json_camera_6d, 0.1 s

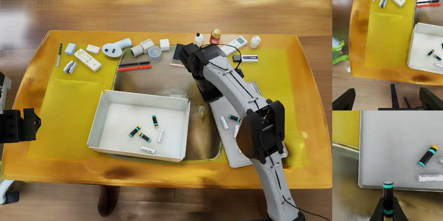R 171 -53 855, 36 32 88, 27 87 -42, 13. L -347 30 553, -4 -3 100, 100 -5 4, 92. Camera 818, 0 -44 -90
{"right": {"position": [0.171, -0.053, 0.855], "rotation": [0.893, -0.389, -0.227, 0.270, 0.865, -0.423], "gripper": 0.013}, "left": {"position": [-0.347, 0.030, 0.553], "rotation": [-0.046, -0.998, -0.036, 0.998, -0.048, 0.039], "gripper": 0.092}}

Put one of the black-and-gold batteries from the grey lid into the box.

{"right": {"position": [0.144, -0.057, 0.809], "rotation": [0.799, -0.585, -0.141, 0.501, 0.776, -0.383], "gripper": 0.000}, "left": {"position": [-0.347, 0.030, 0.553], "rotation": [-0.046, -0.998, -0.037, 0.998, -0.047, 0.039], "gripper": 0.092}}
